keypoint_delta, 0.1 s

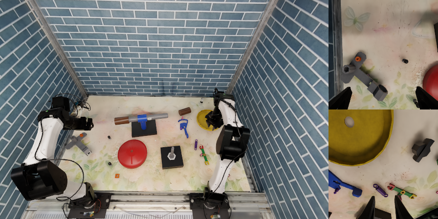R 305 775 484, -1 100 -4, 67 -3 -74, 28. L -435 699 439, 1 92 40, 100 -1 0, 92. Camera 899, 1 78 63, 100 -2 0

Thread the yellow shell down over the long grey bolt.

R524514513508499507491501506 L500500500500500500500501500
